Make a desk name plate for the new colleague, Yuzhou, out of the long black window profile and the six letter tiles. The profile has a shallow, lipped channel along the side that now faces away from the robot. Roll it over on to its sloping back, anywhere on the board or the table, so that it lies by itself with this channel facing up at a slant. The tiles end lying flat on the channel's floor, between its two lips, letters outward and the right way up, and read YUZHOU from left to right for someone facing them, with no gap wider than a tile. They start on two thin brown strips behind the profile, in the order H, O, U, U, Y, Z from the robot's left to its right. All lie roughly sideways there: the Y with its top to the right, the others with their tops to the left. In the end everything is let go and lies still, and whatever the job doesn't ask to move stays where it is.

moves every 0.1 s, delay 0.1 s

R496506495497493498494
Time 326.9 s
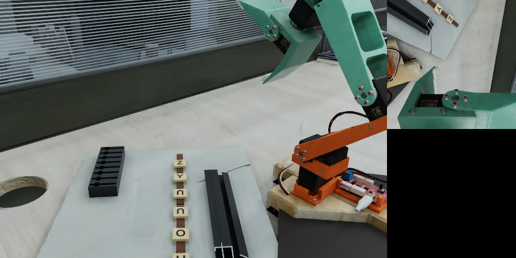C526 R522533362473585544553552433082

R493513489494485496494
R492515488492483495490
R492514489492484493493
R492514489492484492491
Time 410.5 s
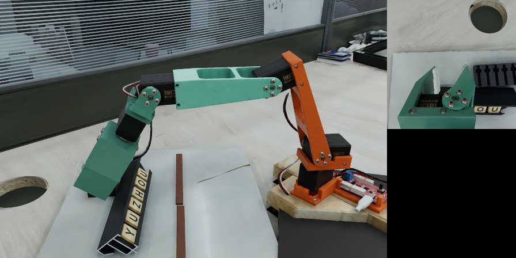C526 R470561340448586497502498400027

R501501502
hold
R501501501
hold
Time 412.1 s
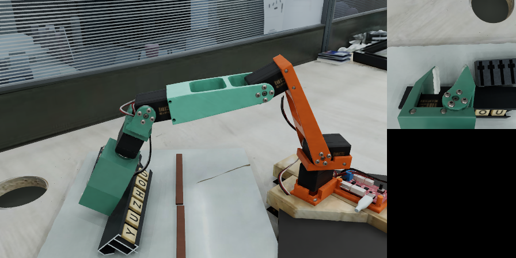C526 R472567340453588498501498400027

R505500499
R503500498
hold
hold
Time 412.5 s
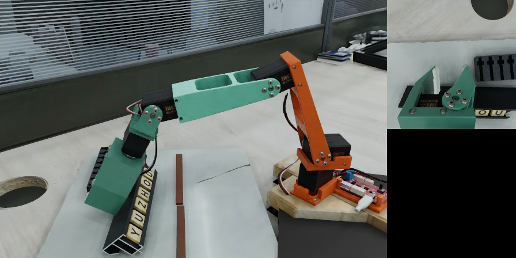C526 R473567340453588498501498400027

hold
R500485500500501500500
R499470501
R511460500500500501515
R525461498500499500515
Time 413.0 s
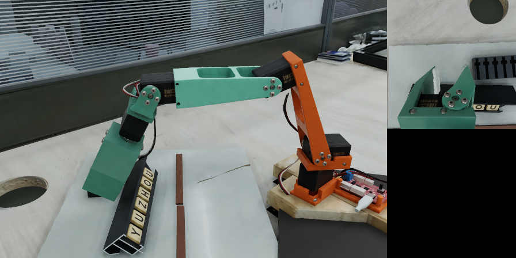C526 R475558340454589498501499400032

R535462498500498501525
R540464499500498502518
R524478498500498502511
R507492498
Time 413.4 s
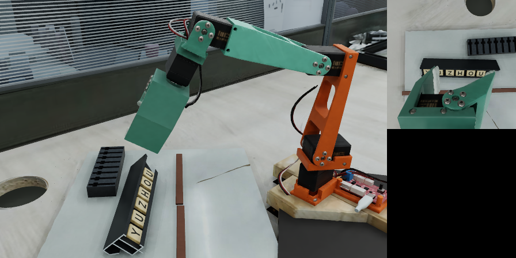C526 R488545340452588497502498400056

hold
hold
hold
hold
hold
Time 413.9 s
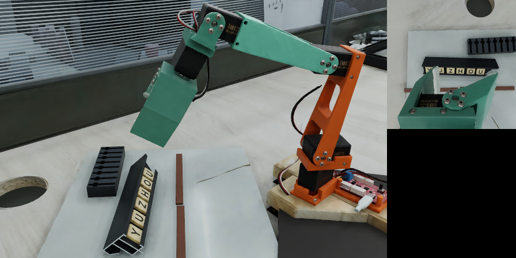C526 R488545340452588497503498400057

hold
hold
hold
hold
